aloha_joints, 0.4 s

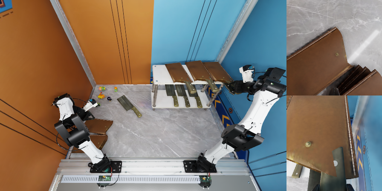R joints -39 100 126 -72 -33 -29, 377 -495 375, 80 6 -60, 6 -100 -2, 32. L joints 37 106 92 -89 27 79, 280 420 147, 12 -48 -87, -66 -70 29, 0. Camera -136 53 891, 64 1 -77, 0 -100 -1
[0.648, 1.844, 1.611, -1.555, 0.466, 1.380, 0.00, -0.689, 1.746, 2.199, -1.251, -0.583, -0.503, 0.33]

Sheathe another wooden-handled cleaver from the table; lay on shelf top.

[0.648, 1.844, 1.611, -1.555, 0.466, 1.380, 0.00, -0.687, 1.767, 2.199, -1.289, -0.603, -0.498, 0.63]
